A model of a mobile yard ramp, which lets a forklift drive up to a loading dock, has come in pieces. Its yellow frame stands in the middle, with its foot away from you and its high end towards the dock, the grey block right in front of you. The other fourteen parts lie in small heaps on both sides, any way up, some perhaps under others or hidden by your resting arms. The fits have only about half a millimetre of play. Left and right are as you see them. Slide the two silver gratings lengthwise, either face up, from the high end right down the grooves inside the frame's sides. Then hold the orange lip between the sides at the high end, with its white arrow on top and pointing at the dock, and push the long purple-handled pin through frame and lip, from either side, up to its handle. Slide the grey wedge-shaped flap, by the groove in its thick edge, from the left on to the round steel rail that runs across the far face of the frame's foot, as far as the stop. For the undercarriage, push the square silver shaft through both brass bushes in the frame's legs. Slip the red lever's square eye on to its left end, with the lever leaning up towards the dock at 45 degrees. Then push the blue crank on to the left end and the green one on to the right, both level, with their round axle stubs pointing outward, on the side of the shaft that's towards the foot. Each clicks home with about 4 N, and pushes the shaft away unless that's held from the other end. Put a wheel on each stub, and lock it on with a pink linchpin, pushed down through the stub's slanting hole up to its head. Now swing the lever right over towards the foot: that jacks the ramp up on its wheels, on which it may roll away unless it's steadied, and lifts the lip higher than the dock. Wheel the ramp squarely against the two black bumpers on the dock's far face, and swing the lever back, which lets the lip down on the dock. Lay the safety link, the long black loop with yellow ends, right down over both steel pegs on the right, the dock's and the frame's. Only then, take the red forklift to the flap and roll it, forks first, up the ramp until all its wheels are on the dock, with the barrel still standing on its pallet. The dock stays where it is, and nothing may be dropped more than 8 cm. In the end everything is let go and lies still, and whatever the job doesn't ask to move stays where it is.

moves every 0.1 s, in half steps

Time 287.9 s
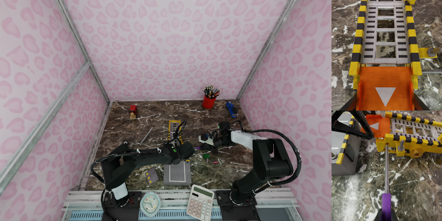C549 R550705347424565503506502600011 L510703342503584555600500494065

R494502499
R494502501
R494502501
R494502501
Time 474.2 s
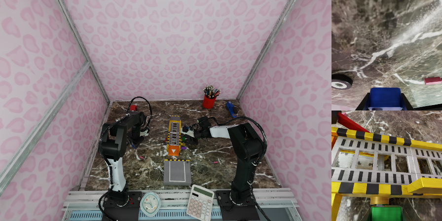C549 R526714368422563508511501599038 L444711355481595476575498434037

L536488517518520459490
L542486515520522453490
L547488516521524448490
L551492518523526446490
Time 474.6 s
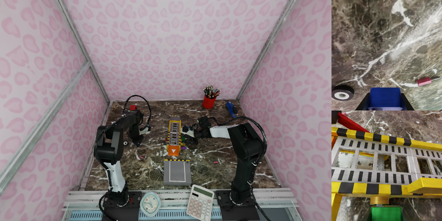C549 R526714368422563508511501599038 L448709357498599485568490427037

L554494521523528446490
L558494522525530445490
L558492524525530443490
L560490524527530443490
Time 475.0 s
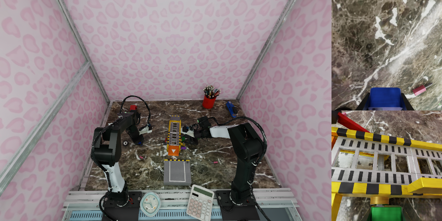C549 R526714368422563508511501599038 L454709360519598491556482419037

L558488524528528441490
L560486524528528441490
L560484524530528440490
L563482525530530440490
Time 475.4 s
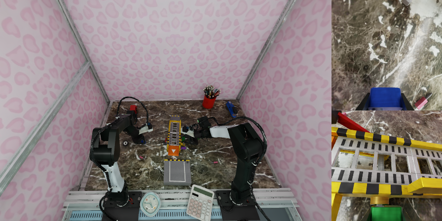C549 R526714368422563508511501599038 L459709363540592497541479412037

L564488523530530440490
L564492521528530439490
L561500517526530439490
L559502516523528438490
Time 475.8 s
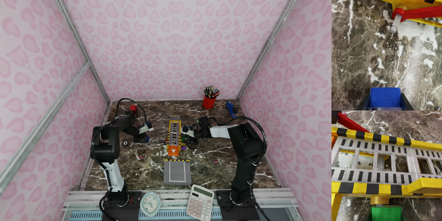C549 R526714368422563508511501599038 L465709366559580499525481405037

L559498516525528437490
L561494517527528437490
L560490520527528437490
L558484522529526436490
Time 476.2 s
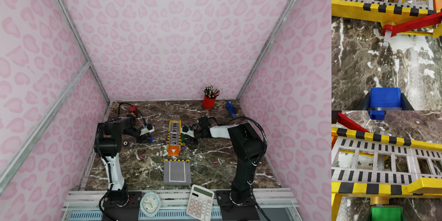C549 R526714368422563508511501599038 L472712367576565495509483402037

L559482526531526436490
L558480522531524436490
L549478516524518450490
L542478507517512457490
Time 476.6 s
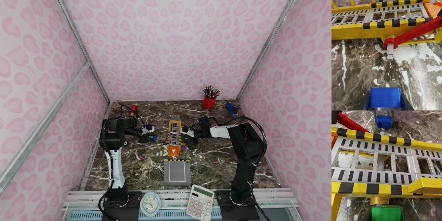C549 R526714368422563508511501599038 L477714371587550493496492400037

L544476503512508463490
L544480503511508465490
L541486501510506469490
L536488504509504474490
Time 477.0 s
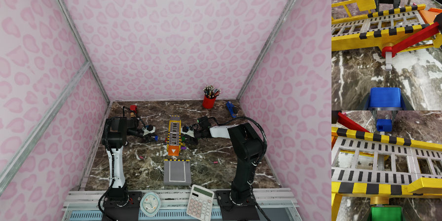C549 R526714368422563508511501599038 L481714371590543491491496400037

L534486505507502476490
L533490503506502478490
L533492501504502479490
L527490500502500479490
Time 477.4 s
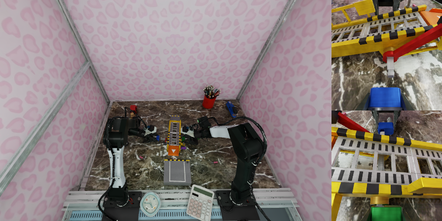C549 R526714368422563508511501599038 L483715371591541490489500401037

L520488500500500482490
L516488499500498482490
L516488497498498482490
L515488495498500482490
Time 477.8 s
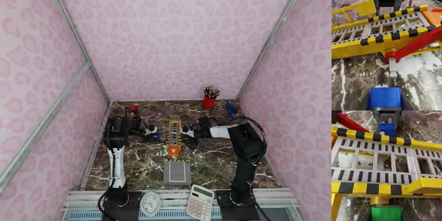C549 R526714368422563508511501599038 L484714372591541491490501401037

L515488493496500482490
L514490491497500484490
L511490494497500486490
L507492496498500490490
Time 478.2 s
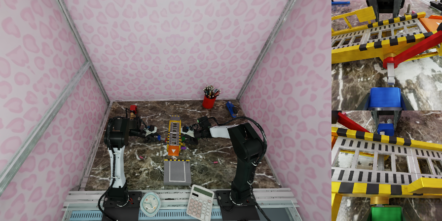C549 R526714368422563508511501599038 L485714371593535490490500401037

L502494500
hold
hold
hold
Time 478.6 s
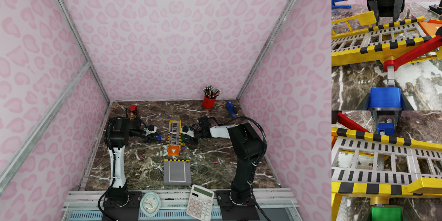C549 R526714368422563508511501599038 L486713371594533490490500400037

hold
hold
L500498500
L502496500
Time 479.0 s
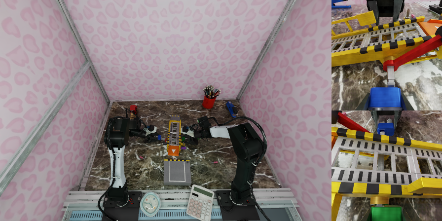C549 R526714368422563508511501599038 L486713371594533490490500401037

hold
hold
hold
hold
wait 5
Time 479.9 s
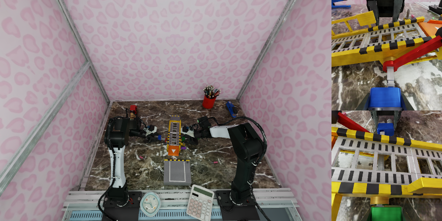C549 R526714368422563508511501599038 L486713371594533490490499401037

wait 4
L498496502
L499496504
L501496504
L503496503
L505496503
L507496503
L507498503
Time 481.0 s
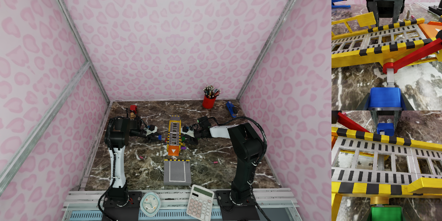C549 R526714368422563508511501599038 L487713371594533490490499401037

L505500503
L505500503
L507500503
L506500501
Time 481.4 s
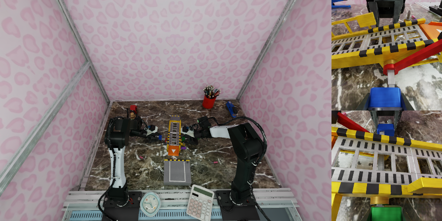C549 R526714368422563508511501599038 L487713371594533490490499400037

L508500500
L508500500
L510500500
L512500499
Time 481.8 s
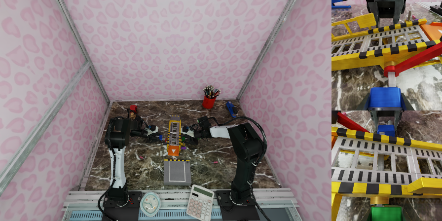C549 R526714368423563508511501599038 L488713371594533491490500400038

L510500498
L508500498
L506500499
L504500499
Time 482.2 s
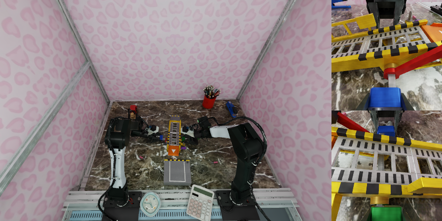C549 R526714368423563508511501599038 L489713371594533491490500400038

L504500499
L504502499
L504504499
L502506500
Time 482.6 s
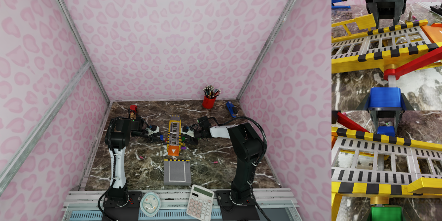C549 R526714368423563508511501599038 L490713371594533491490500400038

L500508500
L500508500
L500508500
L500508500
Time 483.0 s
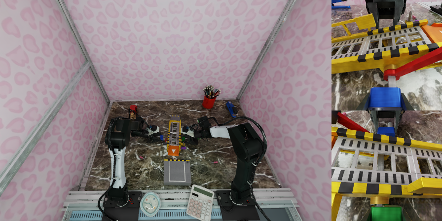C549 R526714368423563508511501599038 L490713371594533491490500400038

L500508500
L500508500
L500508500
L500506500
L500506500
L498506500
L500506500
L500506500
L500506500
L500506500
R500498500 L500502500
R500494500 L500500498
R496494499 L504500499
R494494499 L506498499
R490492500500498502490 L509498496
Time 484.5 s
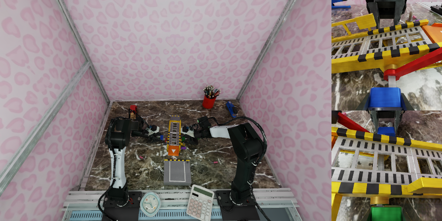C549 R526714368422563508511501599038 L490713371594533491490499400038

R488490501 L513496495
R484486499501496504490 L517494492500504500490
R480482500501494506490 L521492491502506500490
R475478499502492508490 L522490489502506498490
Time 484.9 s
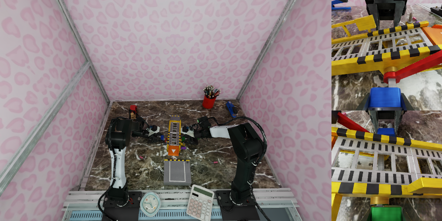C549 R526714368423563508511501599038 L491713371594532491490500400038

R473472500503490512490 L522488489501506496490
R473472500503490512490 L518488488499506496490
R473472500503490512490 L518488488499506496490
R473472500503490512490 L518488488499506496490
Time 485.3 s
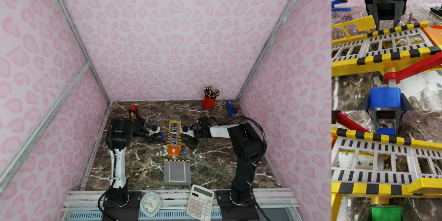C549 R526714368423563507511502599038 L491713371594532491490500400038

R473474500503490512490 L518488488499506496490
R473472500505490513490 L518488488499506496490
R473472500505490513490 L518488488499506496490
R473474500505492513490 L516488490499506496490
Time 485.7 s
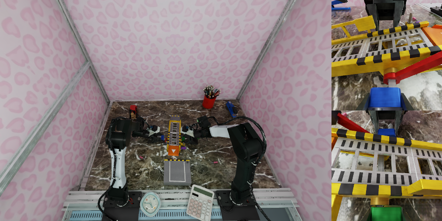C549 R526714368423563507510502599038 L491713371594532490490500401038

R475474499505492511490 L516490490
R476476501505492511490 L512490491
R478476501505492511490 L510490492
R478476501505492511490 L508490492
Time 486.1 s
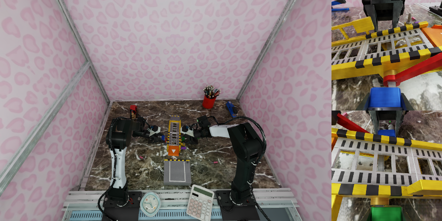C549 R526714368423563506510503599038 L492713370594532490489501401038

R478476501505494513490 L508490492
R478476501505494513490 L508490492
R476476501505494513490 L508490492
R476476501505494513490 L507490492
R478476501505494513490 L508490492
R478476501505494513490 L508490492
R476476501505494513490 L507490492
R476476501505494513490 L508490492
R478476501505494513490 L509490494
R490486502506498507490 L502496498498498500490
R502496502504500501490 L496500501499494504490
R498496500 L502500500498494502490
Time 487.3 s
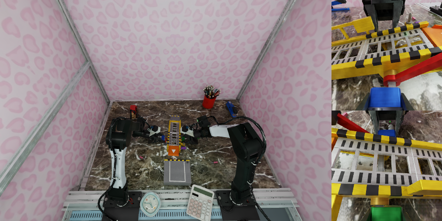C549 R526714368423563506510503599038 L492713370594532490490501401038

R494496499 L507498496
R490494500503498503490 L511498495
R485492499505498505490 L513496495498500502490
R482488500506496507490 L517494492498504500490
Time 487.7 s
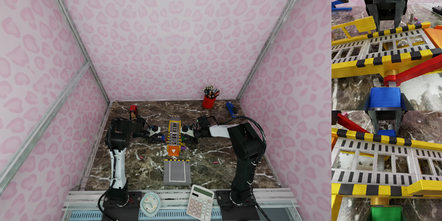C549 R526714368423563506510503599038 L492713370594532492492501400038

R479484498504494509490 L522492489500506498490
R475478499505494511490 L526488488499508496490
R471474498505492515490 L528486486499508494490
R473474500506492517490 L528486486500508498490
R476474501505492521490 L528486486498508502490
R476474501507492521490 L528486486498508502490
R476474501507492521490 L528486486498508502490
R473474500506492511490 L524486487498508492490
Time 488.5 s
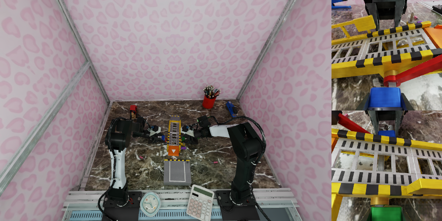C549 R526714368422563505510503599038 L492713370594534492491500400038

R471474498507492503490 L522486489498508482490
R471474498507492503490 L522486489498508482490
R471474498507492505490 L524486487499508484490
R473474500506488511490 L526486486497504488490
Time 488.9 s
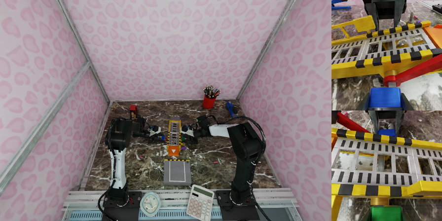C549 R526714368424564505509504599038 L492713370594533492491501400038

R476474501508486517490 L525486484496500493490
R474474502508486517490 L525486484496500491490
R474474502508488517490 L526486486498502492490
R473474500506498517490 L526486488496512493490
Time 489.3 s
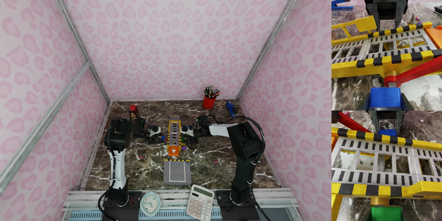C549 R526714368424564504507503600038 L492713370594533494494500400038

R471474498506506517490 L526486486498522492490
R471474498506504517490 L526486488498520492490
R471474498507502515490 L526486486500516490490
R473474500509494512490 L525486482500508490490
